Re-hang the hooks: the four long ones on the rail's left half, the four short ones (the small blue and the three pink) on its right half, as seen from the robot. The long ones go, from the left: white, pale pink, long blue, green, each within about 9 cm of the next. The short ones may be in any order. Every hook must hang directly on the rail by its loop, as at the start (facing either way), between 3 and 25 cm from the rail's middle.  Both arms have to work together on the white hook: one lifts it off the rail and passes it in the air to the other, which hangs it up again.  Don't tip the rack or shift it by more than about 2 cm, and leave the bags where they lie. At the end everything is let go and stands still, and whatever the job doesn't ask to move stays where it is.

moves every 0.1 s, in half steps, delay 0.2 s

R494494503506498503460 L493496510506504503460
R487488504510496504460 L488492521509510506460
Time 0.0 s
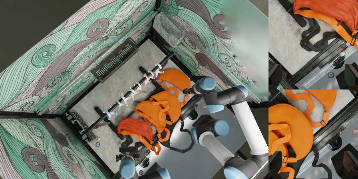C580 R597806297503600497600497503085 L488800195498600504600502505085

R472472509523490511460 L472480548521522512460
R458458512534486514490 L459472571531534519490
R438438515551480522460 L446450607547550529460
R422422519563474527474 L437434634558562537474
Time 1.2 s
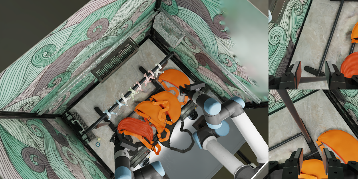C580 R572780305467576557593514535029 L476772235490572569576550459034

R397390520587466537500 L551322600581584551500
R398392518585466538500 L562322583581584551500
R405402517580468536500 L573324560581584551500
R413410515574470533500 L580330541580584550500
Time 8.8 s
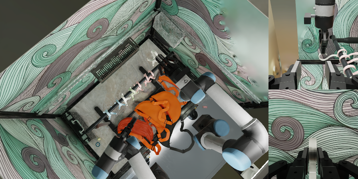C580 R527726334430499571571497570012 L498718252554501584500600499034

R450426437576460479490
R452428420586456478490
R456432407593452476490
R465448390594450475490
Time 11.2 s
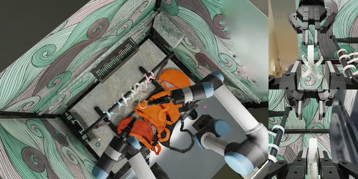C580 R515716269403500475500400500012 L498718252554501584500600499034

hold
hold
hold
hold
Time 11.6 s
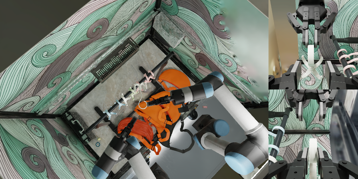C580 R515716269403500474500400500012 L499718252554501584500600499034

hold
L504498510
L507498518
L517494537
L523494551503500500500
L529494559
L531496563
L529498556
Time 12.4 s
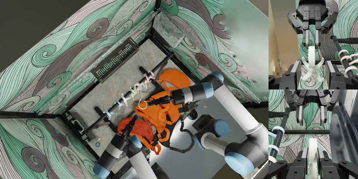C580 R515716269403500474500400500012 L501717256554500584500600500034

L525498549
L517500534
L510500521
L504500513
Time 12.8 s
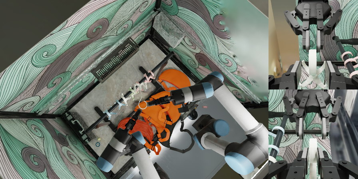C580 R515716269403500474500400500012 L504717263554500584500600501034

L502500507
L500500506500500500466
L499500504500500500466
L499500504500500500466
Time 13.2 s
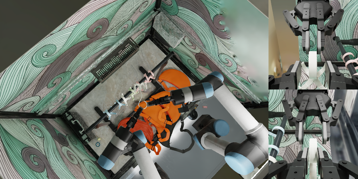C580 R515716269403500474500400500012 L505717264554500584500600501034

hold
L499500501500500500476
L500500500500500500488
L500500500500500500488
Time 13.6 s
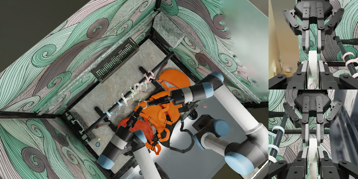C580 R515716269403500475500400500012 L505717264554500584500600501012

L499500499500500500488
R500500497500500500518 L500500497
R500500497500500500518 L500500497
R501500499500500500518 L501500499
R501500499500500500518 L500500500
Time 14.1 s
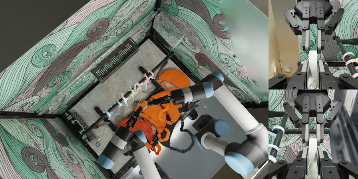C580 R515716269403500475500400500012 L505717265554500584500600501012

R513500501500500500511 L496500496497494494490
R524500504 L493500490493490490490
R545502511 L481500479486480478490
R564502518497500500500 L471500469480470466490
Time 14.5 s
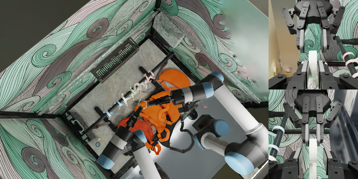C580 R516716269403500475500400500030 L505717264553500585501600500012

R564506520489504503500 L458500457470456451490
R557510519483508506500 L447500446462444438490
R536520518469516509500 L440500436455436428490
R519528515456524513500 L434502430452430423490
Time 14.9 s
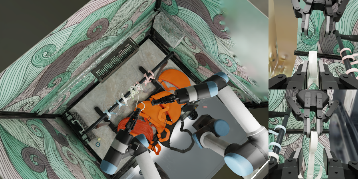C580 R522716271403498475501400502030 L501716261541501591517598492012

R503538517438534518500 L433504426449428420490
R492548520423542522500 L430506423448426419490
R486556520410546527500 L431506422448424419490
R483560520403550528500 L431506419448424419490
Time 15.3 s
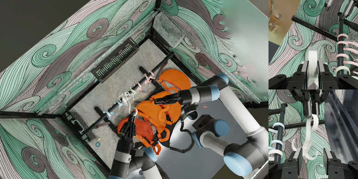C580 R524720273401490487508403521030 L493716253515511598551584483012

R483564520399552530500 L431506419448424419490
R485568521396554530500 L432504417448424419490
R485570521396554530500 L432506417451422419490
R485574521396554530500 L432506420451422419490
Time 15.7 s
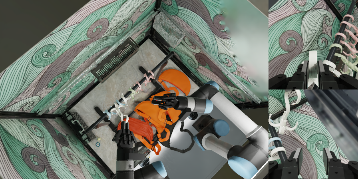C580 R522726275404478515526420554030 L484717244492532594581558488012

R485574521396554530500 L431512427456416421490
R486576520399554530500 L431518436461412423490
R486570517406550525500 L432528456472410431490
R486564514413546524500 L432538473479408441490
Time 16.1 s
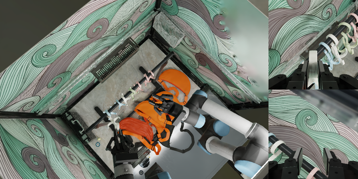C580 R520735278413480545549453574030 L476718235477555580596526509012

R489554511427540521500 L438546495491412455490
R490546510438534518500 L442552511498416467490
R493534507452526515500 L452552523504426482490
R493526504463520512500 L462548530507438490490
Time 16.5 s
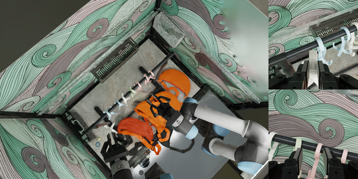C580 R518742280425492565566485574030 L467723233465568565590506543012

R494516503476514507500 L472542529506452497490
R496510501486508503500 L481534526506464500490
R496504501493504502500 L488524519504478501490
L493516513501486501490
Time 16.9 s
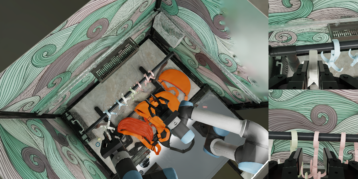C580 R518745281430499572572499570030 L463728236452568556576501565012

L497510509500494500490
L500506506
L500506503
L500504503
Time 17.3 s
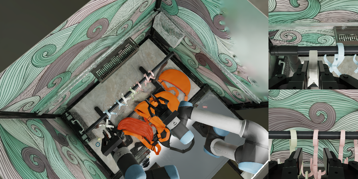C580 R517745281431500572572500569030 L462729237449567554573500569012

hold
hold
hold
hold
hold
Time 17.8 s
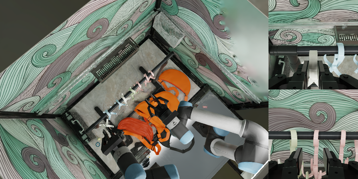C580 R517745281431500572572500569030 L462730237449567553573500569012

hold
L493498507
L485498516
L472498529
L462498539
L461502540
L462506536
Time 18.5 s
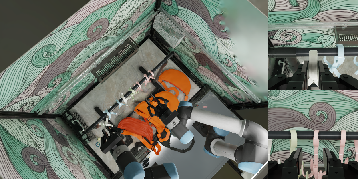C580 R517745281431500572572500569030 L460730240449568553573501569012

L468514530
L473518524
L478522520
L480526517
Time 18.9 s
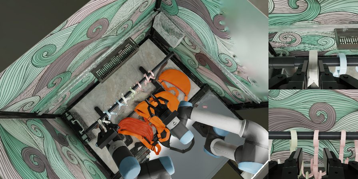C580 R517745281431500572572500569030 L456732244449568553573501569012

L480530517
L482532516
L486534512
L492538506
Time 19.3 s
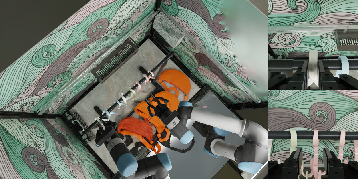C580 R517745281431500572572500569030 L454735246449568553573500569012

L499536499
L503534494
L504524493
L504514493
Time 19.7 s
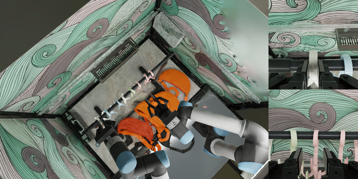C580 R517745281431500572572500569030 L453739247449568553573501569012

L503508494
L501502496
hold
hold
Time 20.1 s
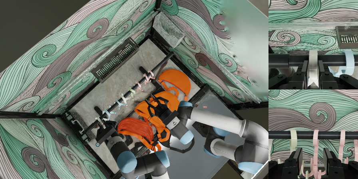C580 R517745281431500572572500569030 L454741246449568553573501568012

hold
hold
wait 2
L499500501500500500516
L499500501500500500516
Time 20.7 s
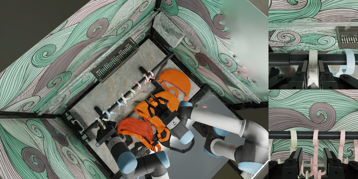C580 R517745281431500572572500569030 L454741246449567553573500569012

L499500501500500500516
L499500501500500500516
L506492494500500500512
L514482486
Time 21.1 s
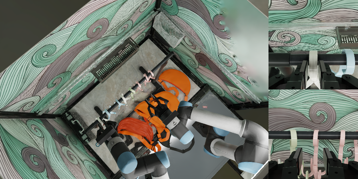C580 R517745281431500572572500569030 L454741246449567554573500569028

L524470473501502501500
L533458463504504501500
R491500494500500500495 L529466461513510507500
R483500489500500500495 L524476464521518510500
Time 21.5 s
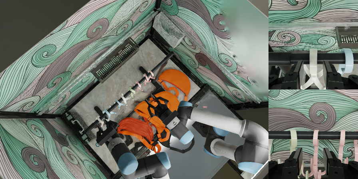C580 R517745281431500572572500569030 L455739244449567554573500568028

R457500475500500500495 L514498466536532515500
R434500461 L505516469548546522500
R404500443 L498532465563558527500
R382500429 L495540462573568534500
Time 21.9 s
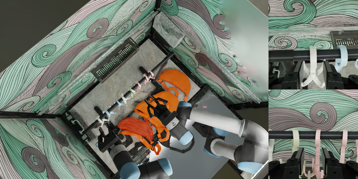C580 R514745279431500572572500569026 L458736241452559565579496562028

R372500425 L495542459575570537500
R369500423 L498542456575570537500
R382502429 L499540458566562533500
R396502438 L501538459557554530500
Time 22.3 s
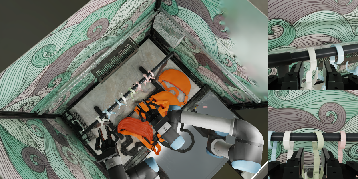C580 R501745272431500572572500569026 L456740238468530590593492536028

R417502450500502500500 L502534466541540523500
R436502463 L501528473533530518500
R456502474 L501522482520520511500
R471502483 L501516490511512506500
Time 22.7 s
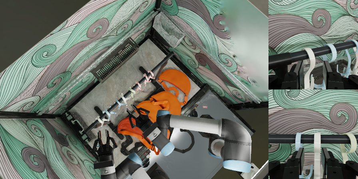C580 R490745265431500573573500569026 L456743234486505599599498514028

R484502490 L501512493506506503500
R490502493 L500510497
R493502496 L501506499
R494502497 L501506499
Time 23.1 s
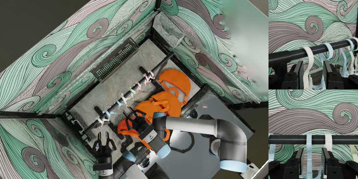C580 R487745263432500573573500568026 L456745232490500600600500510028

L501506499
L500504500
hold
hold
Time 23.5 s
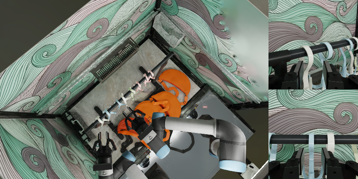C580 R486745263432500573573500568026 L456745232491499600600500509028

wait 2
R493500510
R485500519
R471500530
R461498540
R458498540
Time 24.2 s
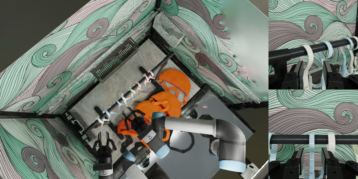C580 R484745264431500573573500569026 L456746232491500600600500509028

R460498539
R471500530
R480500520
R490500513
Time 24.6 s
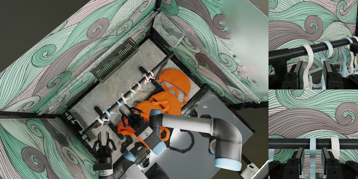C580 R480745268431500573573500569026 L456746232491500600600500509028

R494500509
R497500506500498500475
R499500504500498500475
R500500503500500500475
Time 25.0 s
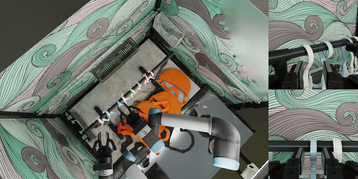C580 R479745269431500573573500569026 L456746232490500600600500510028

hold
R503500500500500500489
R503500500500500500491
R503500500500500500491
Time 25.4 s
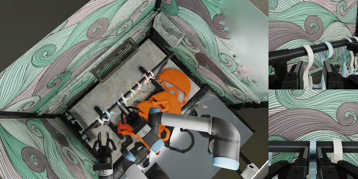C580 R479745269431500572572500569010 L456746232490500600600500510028

R503500500500500500491
R504492496
R506482494500496500491
R507472493
R507462493
R501462499
R496462504
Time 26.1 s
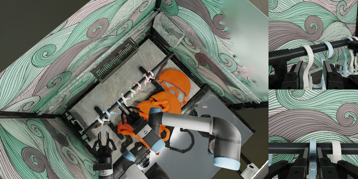C580 R479743269430500572572500570010 L456745232491500600600500509028

R492462509
R487462513
R485462516
R483464517
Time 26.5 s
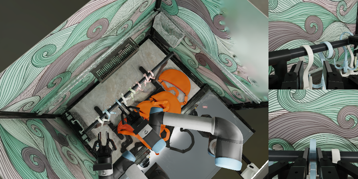C580 R479740269430500571571500570010 L456745232491500600600500509028

R472464529
R461464540
R448462553
R439458563
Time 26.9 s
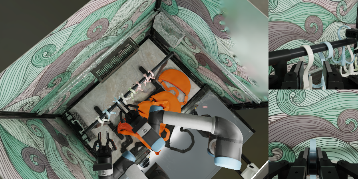C580 R477736272430500571571500570010 L456745232491500600600500509028

R446460564
R456462566
R491470572
R522478577
